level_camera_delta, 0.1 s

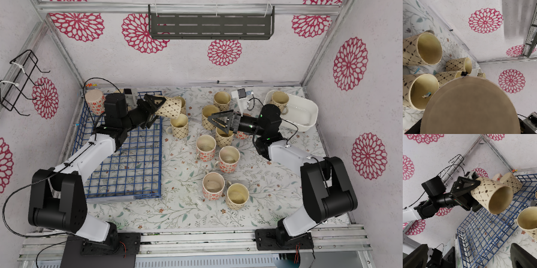R 47 647 465, -97 -2 25, 16 73 66, 91. L -149 683 537, 64 34 68, 39 -92 9, 76. Camera 913, 1 85 52, 100 -1 0

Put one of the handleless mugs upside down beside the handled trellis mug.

R516543485495495476501 L486498517507506527459
